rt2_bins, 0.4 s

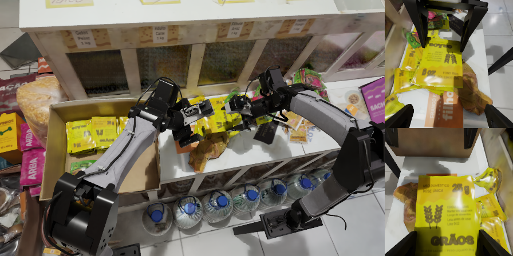R 359 -144 133, 13 74 -66, 98 -2 17, 75. L 336 -24 165, 9 -74 -67, -100 -6 -7, 91. Camera 19 134 815, 42 -19 -89, -21 -97 11

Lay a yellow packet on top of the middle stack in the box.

0 131 131 129 128 127 133 60 128 128 128 128 128 128 0
